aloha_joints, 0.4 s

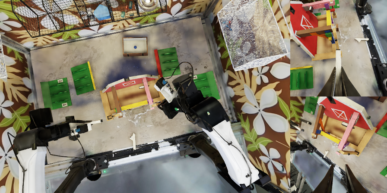R joints 18 80 85 -77 -25 -2, 247 -145 253, 13 48 -87, 43 -81 -39, 26. L joints 3 80 67 -77 45 99, 234 198 193, 3 -70 -72, -99 6 -10, 12. Camera 248 -70 867, 8 -2 -100, -21 -98 0
[0.056, 1.403, 1.162, -1.340, 0.789, 1.728, 0.12, 0.310, 1.388, 1.480, -1.337, -0.431, -0.028, 0.28]

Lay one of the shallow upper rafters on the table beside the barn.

[0.100, 1.440, 0.981, -1.164, 0.720, 1.704, 0.00, 0.310, 1.388, 1.480, -1.337, -0.431, -0.028, 0.27]
